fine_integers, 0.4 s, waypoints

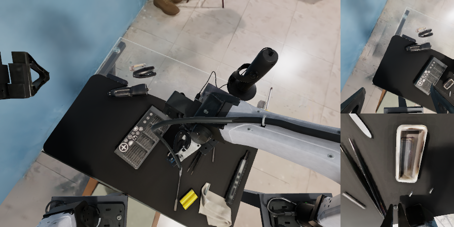R 217 -5 33, 0 -2 -100, 73 68 -1, 5. L 279 348 317, 48 -2 -87, -2 -100 1, 92. Camera 118 85 587, 32 -2 -95, -1 -100 2
21673,-544,3302,12544,28758,-250,522,27934,34815,31661,30291,-207,7823,9180

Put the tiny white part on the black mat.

21109,-215,2133,12538,28848,-261,0,27939,34813,31671,30287,-207,7831,9180
